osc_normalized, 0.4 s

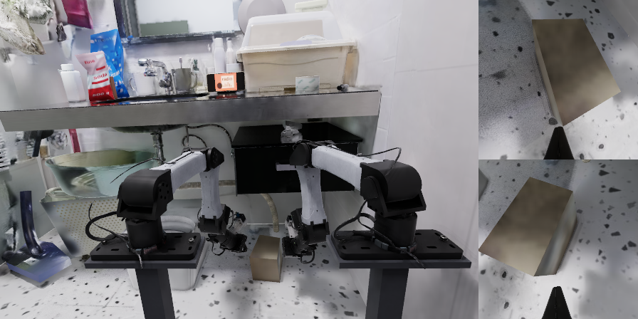R 420 -95 149, 62 29 -73, 23 -96 -18, 0. L 444 75 145, 45 -51 -73, -53 -81 24, 0. Camera -406 6 760, 96 8 -27, 7 -100 -6

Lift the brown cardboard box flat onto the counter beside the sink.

[0.011, -0.004, -0.017, -0.002, 0.008, 0.005, 1.00, 0.015, 0.002, -0.010, -0.002, 0.006, -0.017, 1.00]
